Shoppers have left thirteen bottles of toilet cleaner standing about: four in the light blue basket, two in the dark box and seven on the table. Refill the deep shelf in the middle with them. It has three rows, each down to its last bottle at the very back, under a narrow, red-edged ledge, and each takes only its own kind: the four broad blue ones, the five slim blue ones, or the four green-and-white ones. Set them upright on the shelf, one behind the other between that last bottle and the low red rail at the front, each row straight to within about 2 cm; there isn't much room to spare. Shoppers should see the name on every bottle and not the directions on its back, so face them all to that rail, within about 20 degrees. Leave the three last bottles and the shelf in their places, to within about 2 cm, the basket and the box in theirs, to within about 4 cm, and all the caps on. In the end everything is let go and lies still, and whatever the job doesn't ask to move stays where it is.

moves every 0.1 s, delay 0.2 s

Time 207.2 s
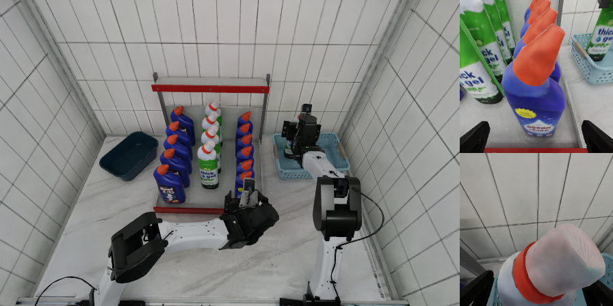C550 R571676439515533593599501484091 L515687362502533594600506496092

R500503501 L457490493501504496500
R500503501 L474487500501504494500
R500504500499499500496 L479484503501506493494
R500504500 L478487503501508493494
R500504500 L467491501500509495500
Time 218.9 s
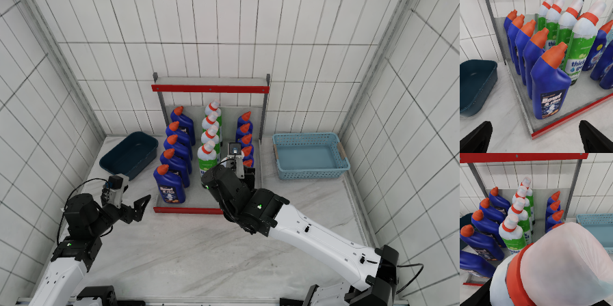C550 R499646360494542591600505504066 L430673358542531586590501456086

R475513525504504496490
R482512520503504496490
R483515522503504495490
R484516525503503494490
R483515528504503495490
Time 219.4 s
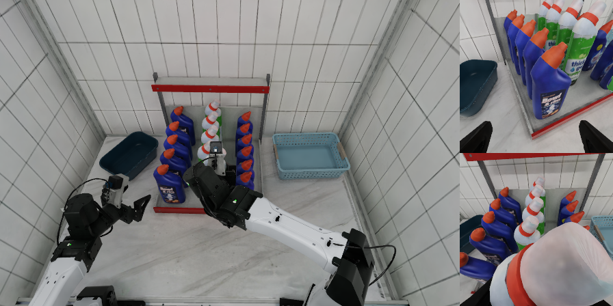C550 R489650367493539592600506505066 L430673358542531586590501456086

R483522528503503495490
R485527526503502495490
R490520518502502495490
R496513511501502496490
R501508505500502496490
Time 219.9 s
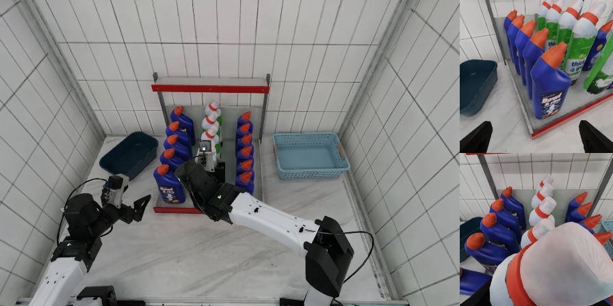C550 R481657376493535593600505505066 L430673358542531586590501456086

R503507503499502496490
R503509502499503495490
R504510502499503495490
R504522502499503495490
R504531502499502496490
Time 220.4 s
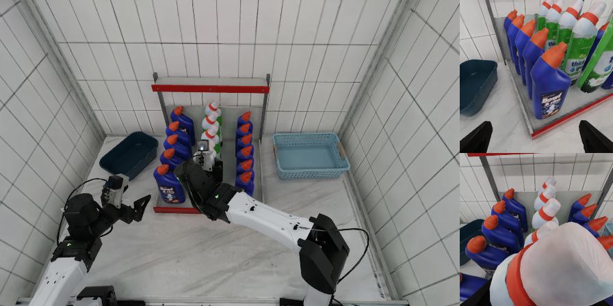C550 R480657377493534594600505506066 L430673358542531586590501456086

R504529501499502497490
R504531501499502497490
R503528501499502497490
R503524500
R504523500
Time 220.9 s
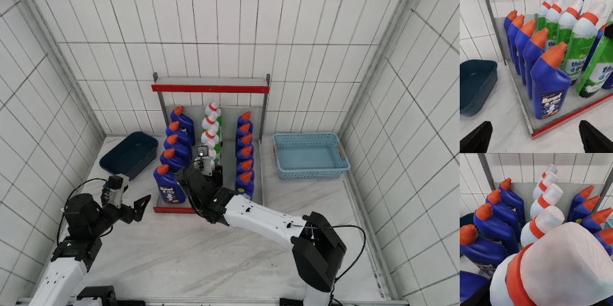C550 R480665377494536593600503505066 L430673358542531586590501456086

R504521500
R504520500
R504518500
R504518500
R505519500
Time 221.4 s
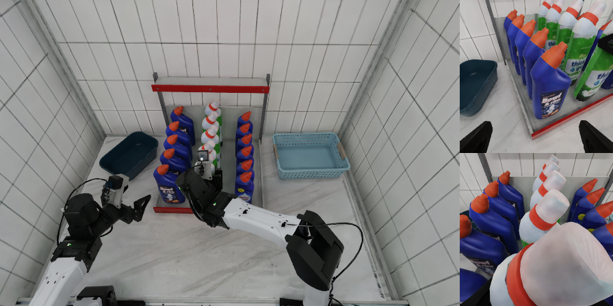C550 R480669377494535593600503505066 L430673358542531586590501456086

R505520499
R505518499500502498490
R505515499499502498490
R505512499500502498490
R505510499500502498490
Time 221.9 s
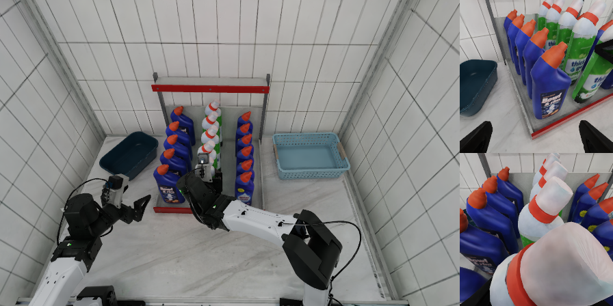C550 R480672377494535593600503505066 L430673358542531586590501456086

R505510499500502498490
R506511499499502497490
R506510499499502497490
R504507499499501497490
R503506499
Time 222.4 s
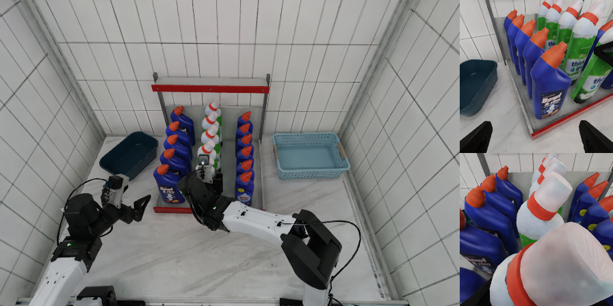C550 R480673377495535594600503504066 L430673358542531586590501456086

R502506499
R502506499
R501506499
R501506499
R501506499
R501505499
R501505499
R501505499
R501505499
R501505499
R501505499
R501505499
R501505499499500498526
R501505499499500498526
